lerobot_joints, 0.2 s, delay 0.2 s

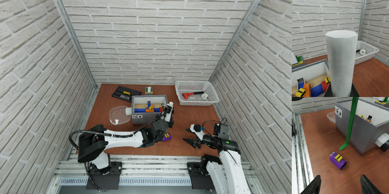R joints -13 32 27 -55 -61 -59, 152 -190 173, 43 80 -42, 88 -47 1, 64. L joints -71 90 54 31 -45 -3, 255 -76 282, 90 -44 -6, -44 -90 0, 20. Camera -140 71 865, 65 -1 -76, 0 -100 2
{"right_j1.pos": -13.2, "right_j2.pos": 32.2, "right_j3.pos": 26.8, "right_j4.pos": -55.4, "right_j5.pos": -61.5, "right_j6.pos": -58.5, "right_grip.pos": 67, "left_j1.pos": -71.3, "left_j2.pos": 89.6, "left_j3.pos": 53.6, "left_j4.pos": 31.2, "left_j5.pos": -44.8, "left_j6.pos": -3.1, "left_grip.pos": 21}

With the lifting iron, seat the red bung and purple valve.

{"right_j1.pos": -13.0, "right_j2.pos": 31.4, "right_j3.pos": 25.7, "right_j4.pos": -53.9, "right_j5.pos": -58.4, "right_j6.pos": -55.9, "right_grip.pos": 67, "left_j1.pos": -71.4, "left_j2.pos": 90.0, "left_j3.pos": 53.9, "left_j4.pos": 31.3, "left_j5.pos": -45.5, "left_j6.pos": -3.3, "left_grip.pos": 7}
